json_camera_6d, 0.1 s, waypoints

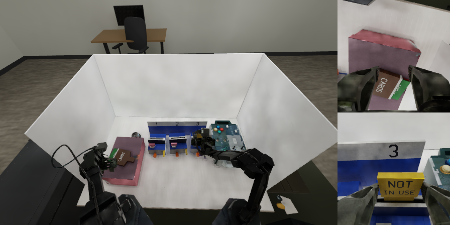R 225 153 995, 7 -38 92, 100 2 -7, 60. L -337 325 787, 1 63 78, -99 13 -9, 49. Camera 1010, -3 -69 -72
{"right": {"position": [0.225, 0.153, 0.995], "rotation": [-0.003, -0.926, -0.378, 0.998, 0.024, -0.066], "gripper": 0.060}, "left": {"position": [-0.337, 0.325, 0.787], "rotation": [0.160, 0.767, -0.622, -0.987, 0.133, -0.090], "gripper": 0.049}}

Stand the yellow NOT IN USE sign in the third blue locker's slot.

{"right": {"position": [0.228, 0.163, 1.001], "rotation": [0.008, -0.932, -0.362, 0.998, 0.032, -0.059], "gripper": 0.048}, "left": {"position": [-0.337, 0.325, 0.787], "rotation": [0.154, 0.765, -0.626, -0.988, 0.126, -0.088], "gripper": 0.050}}
